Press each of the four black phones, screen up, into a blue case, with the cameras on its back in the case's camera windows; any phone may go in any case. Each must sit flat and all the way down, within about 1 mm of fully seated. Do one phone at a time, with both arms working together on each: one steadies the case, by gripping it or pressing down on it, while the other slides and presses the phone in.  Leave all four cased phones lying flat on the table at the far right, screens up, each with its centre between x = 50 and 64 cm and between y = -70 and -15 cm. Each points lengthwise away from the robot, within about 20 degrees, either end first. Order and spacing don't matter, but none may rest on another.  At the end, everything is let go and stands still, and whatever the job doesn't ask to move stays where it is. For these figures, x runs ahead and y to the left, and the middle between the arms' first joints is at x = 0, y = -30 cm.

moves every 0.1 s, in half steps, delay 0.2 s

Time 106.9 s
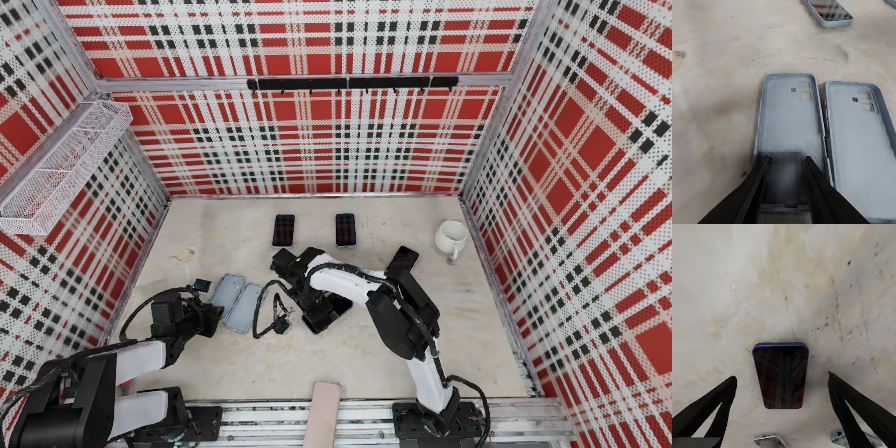C550 R484708344501600501436500576094 L410715355521566572597497474040

L475496514500502506500
L485498511500502506500
L492498510
L494498508
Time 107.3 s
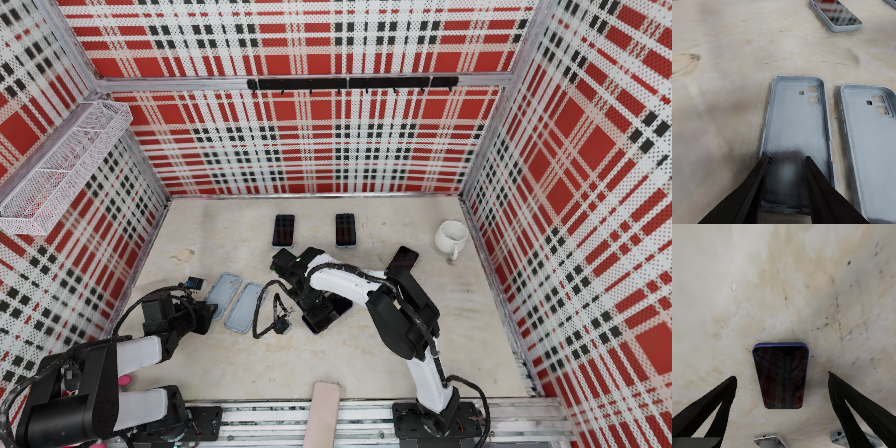C550 R484708344501600501436500576094 L407715356521565573597498474040

L492486510
L492476510
L494460503500510503528
L496448496503520503528
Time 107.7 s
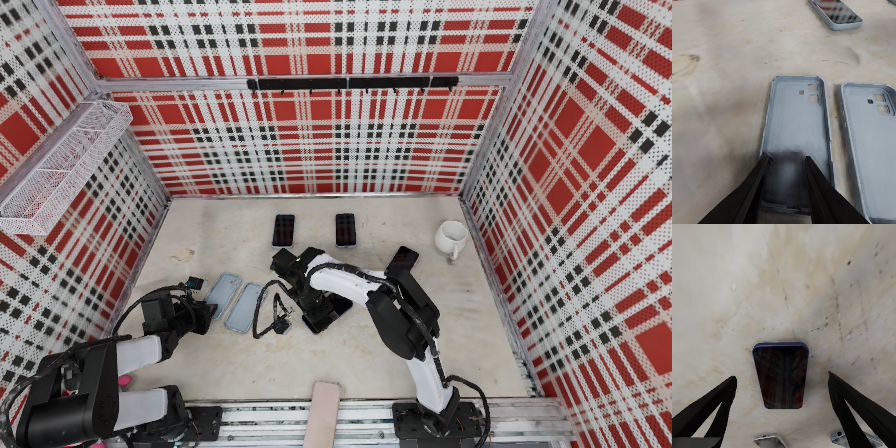C550 R484708344501600501436500576094 L406714356521566572597498474040

L499452487501532501540
L507464478499544501529
L516482470496544498517
L521488467496542498500
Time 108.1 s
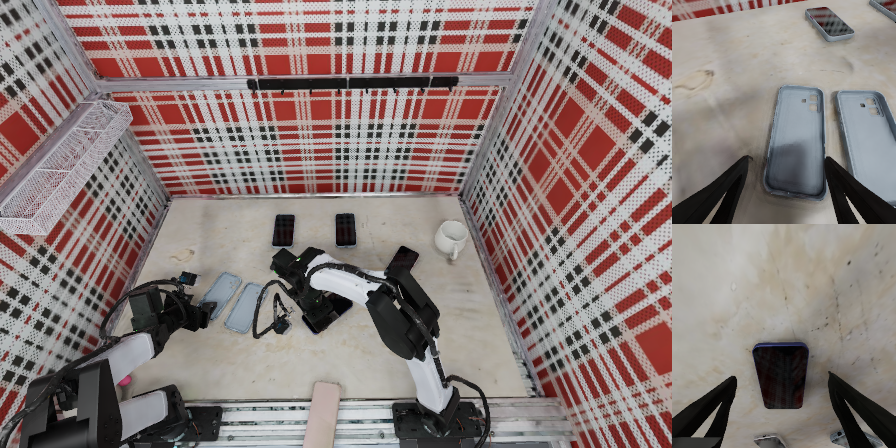C550 R484708344501600501436500576094 L403707356526566570593501464094

L524490476497532497500
L520490487500522497500
L516488496503514497500
L511488501503510497500
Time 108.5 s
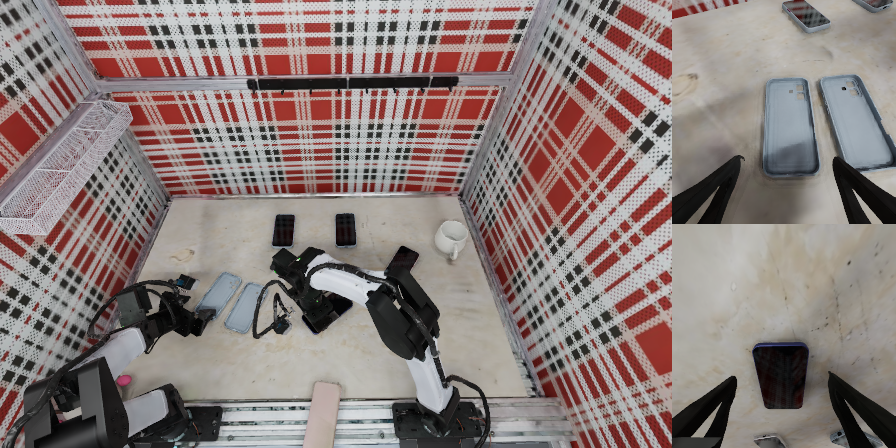C550 R484708344501600501436500576094 L404707352534567565589500454095

L508486503503506497500
L507488502503506497500
L506488503
L503490503
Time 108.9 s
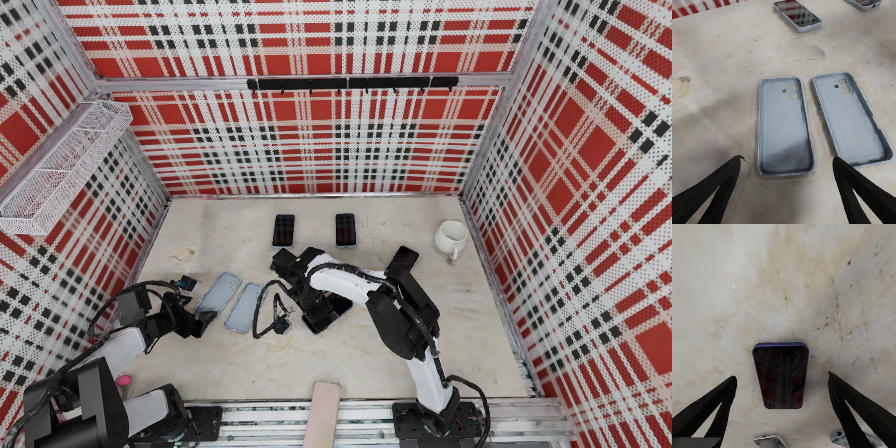C550 R484708344501600501436500576094 L405707352537567564587499451095

L501492504
L500496503
hold
hold
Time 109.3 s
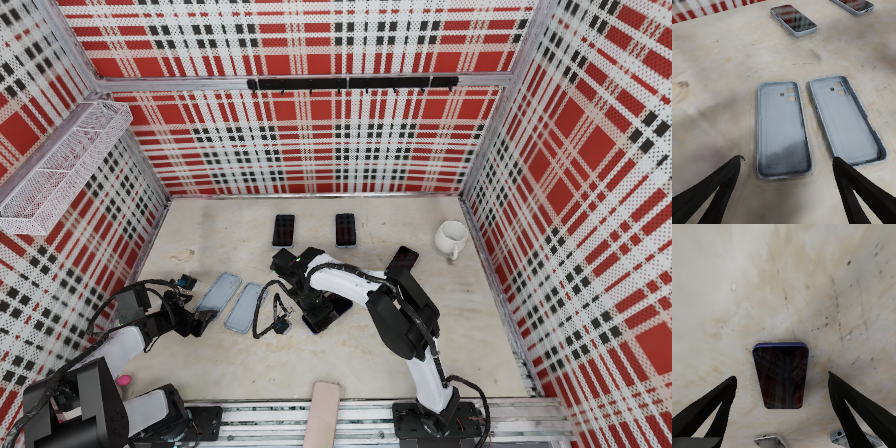C550 R484708344501600501436500576094 L406706352538566565586499450095

hold
R496516501503500503500 L490506509507490502500
R490532501504498504500 L481512518513480505500
R492546500 L484532512513478505500
R489550502 L490556501506480503500
R491544502503498503500 L497560494499486501500
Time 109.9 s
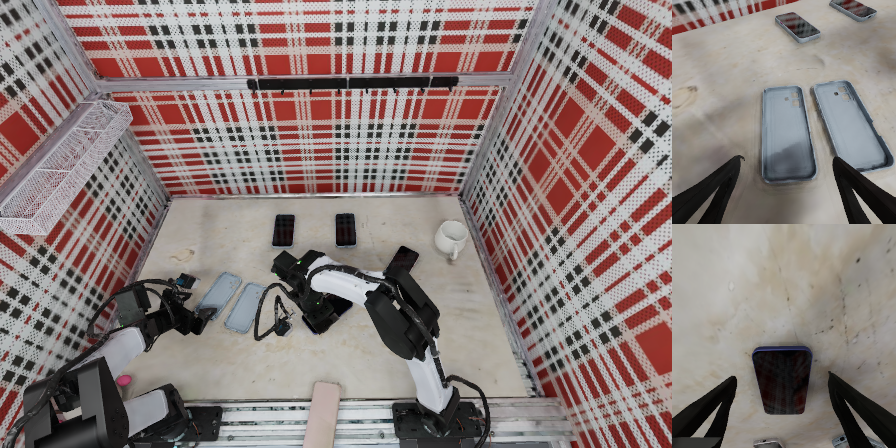C550 R485711343500600501435500576094 L404706354535563569589502454095

R494540503500500500500 L500556492493492501500
R499532501 L499536493493494501500
R501526499497500497500 L498528491493494501500
R503520497 L499524490493494501500
